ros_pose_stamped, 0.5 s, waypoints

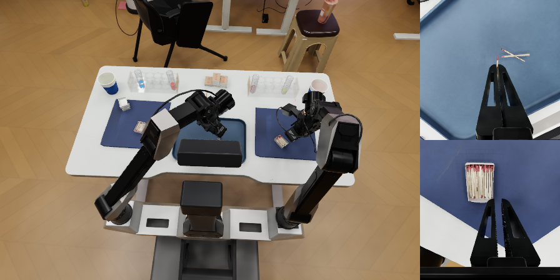R 299 -342 64, 19 14 -97, 60 -80 0, 8. L 314 -34 67, 26 -20 -95, -61 -79 0, 1. Camera -177 -21 909, 47 1 -88, 2 -100 1
right_pose: {position: {x: 0.2986, y: -0.3416, z: 0.0640}, orientation: {x: -0.942, y: -0.313, z: -0.112, w: 0.037}}
right_gripper: {position: 0.0078}
left_pose: {position: {x: 0.3139, y: -0.0339, z: 0.0672}, orientation: {x: 0.934, y: -0.318, z: 0.155, w: 0.053}}
left_gripper: {position: 0.0007}

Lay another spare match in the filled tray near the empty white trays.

right_pose: {position: {x: 0.3035, y: -0.3474, z: 0.0717}, orientation: {x: -0.943, y: -0.311, z: -0.110, w: 0.038}}
right_gripper: {position: 0.0070}
left_pose: {position: {x: 0.3150, y: -0.0170, z: 0.0729}, orientation: {x: 0.939, y: -0.304, z: 0.155, w: 0.050}}
left_gripper: {position: 0.0000}
